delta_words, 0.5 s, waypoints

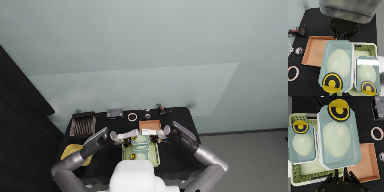R 12 1053 501, -52 83 22, 7 -22 97, 11. L -139 1051 488, 48 82 32, 25 22 -94, 11. Camera 1283, -3 75 67, 100 3 0

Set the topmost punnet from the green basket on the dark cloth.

R left 15 up 10 away 1 ccw 1 tipleft 1 close 1 L left 4 up 8 away 3 cw 1 close 1
